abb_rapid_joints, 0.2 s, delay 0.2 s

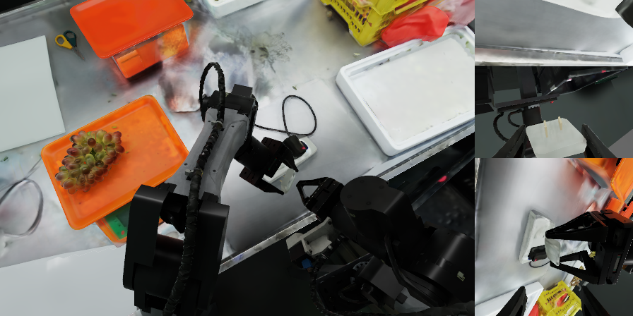R joints 22 31 28 -44 8 -101, 197 -153 210, 67 13 -73, 61 46 64, 55. L joints -37 133 104 -71 48 -59, 252 -138 153, -54 -53 -65, 52 -82 23, 55. Camera 137 26 729, 33 -14 -93, -39 -92 0
T_ROB_R: MoveAbsJ [22.3,30.9,27.6,-44.2,7.5,-101.1], vmax, fine, tool0;
T_ROB_R: g_MoveTo 55.0;
T_ROB_L: MoveAbsJ [-37.0,132.7,104.2,-71.3,48.5,-58.9], vmax, fine, tool0;
T_ROB_L: g_MoveTo 55.3;

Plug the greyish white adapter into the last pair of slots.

T_ROB_R: MoveAbsJ [22.4,31.4,27.8,-42.5,6.5,-103.2], vmax, fine, tool0;
T_ROB_R: g_MoveTo 55.7;
T_ROB_L: MoveAbsJ [-36.5,131.6,104.5,-73.4,50.0,-61.8], vmax, fine, tool0;
T_ROB_L: g_MoveTo 49.3;
